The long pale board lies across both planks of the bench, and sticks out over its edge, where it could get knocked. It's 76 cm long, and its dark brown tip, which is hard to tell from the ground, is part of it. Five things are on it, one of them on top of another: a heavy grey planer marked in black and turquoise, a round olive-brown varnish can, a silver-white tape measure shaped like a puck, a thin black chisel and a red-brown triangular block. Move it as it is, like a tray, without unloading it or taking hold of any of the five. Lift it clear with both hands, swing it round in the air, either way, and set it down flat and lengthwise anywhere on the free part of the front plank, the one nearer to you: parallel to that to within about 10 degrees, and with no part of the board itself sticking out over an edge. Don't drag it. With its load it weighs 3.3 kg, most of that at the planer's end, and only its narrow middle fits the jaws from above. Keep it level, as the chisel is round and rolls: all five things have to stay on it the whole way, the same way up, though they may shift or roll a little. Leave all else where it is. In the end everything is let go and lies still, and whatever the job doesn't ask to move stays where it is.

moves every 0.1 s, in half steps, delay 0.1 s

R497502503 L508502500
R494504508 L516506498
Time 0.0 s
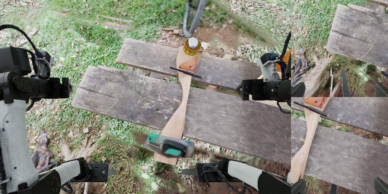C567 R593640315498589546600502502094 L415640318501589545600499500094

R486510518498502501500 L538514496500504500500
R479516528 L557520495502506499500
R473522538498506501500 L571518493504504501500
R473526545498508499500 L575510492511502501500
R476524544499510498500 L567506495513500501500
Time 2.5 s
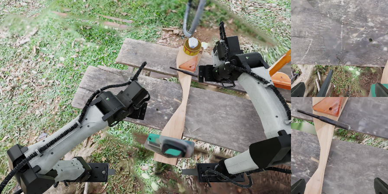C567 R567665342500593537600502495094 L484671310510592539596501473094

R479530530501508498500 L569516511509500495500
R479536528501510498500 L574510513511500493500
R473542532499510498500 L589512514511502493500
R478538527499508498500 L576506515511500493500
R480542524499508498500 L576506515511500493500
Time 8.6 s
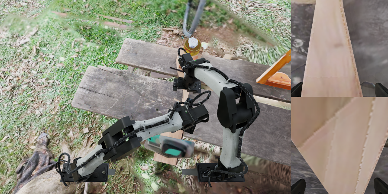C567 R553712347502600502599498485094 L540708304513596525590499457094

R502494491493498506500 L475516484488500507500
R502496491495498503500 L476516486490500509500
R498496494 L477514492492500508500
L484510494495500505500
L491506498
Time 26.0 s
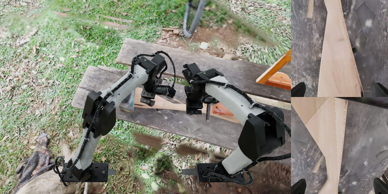C567 R551695319500600499495499400093 L509695331521597490466498406093

R499498504
R499498502
hold
hold
hold
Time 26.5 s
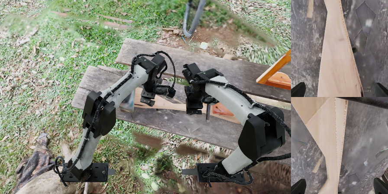C567 R551695319500600499495499400093 L509695331520597491466498406093

hold
hold
hold
hold
hold
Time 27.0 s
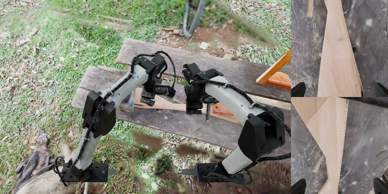C567 R551695319500600499495499400093 L508695331520597491466498406093

done
